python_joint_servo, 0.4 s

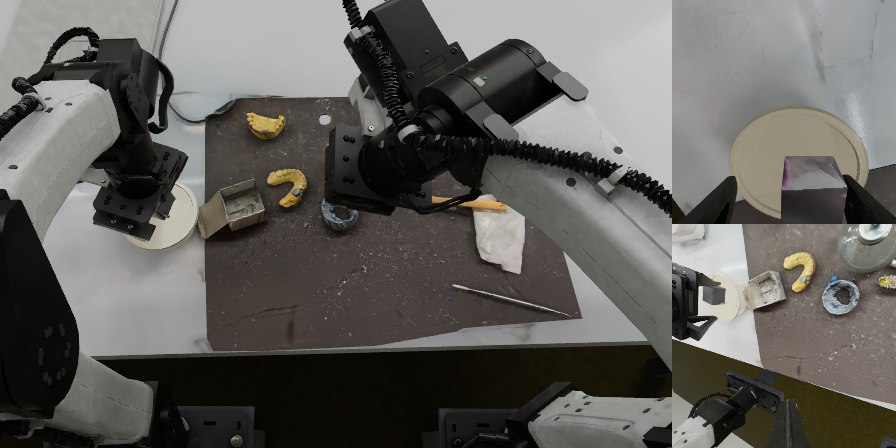R joints 34 84 79 -64 -19 37, 238 8 195, 9 46 -88, 3 -89 -46, 0. L joints 2 96 65 -60 -8 -72, 280 256 60, -3 14 -99, 96 -26 -7, 74. Camera 3 6 698, 38 1 -93, 1 -100 -1
right.servo_j([0.593, 1.470, 1.371, -1.108, -0.334, 0.650])
right.gripper.move(0.000)
left.servo_j([0.041, 1.675, 1.128, -1.050, -0.142, -1.263])
left.gripper.move(0.074)

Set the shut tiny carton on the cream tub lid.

left.servo_j([0.023, 1.630, 1.294, -1.260, -0.143, -1.282])
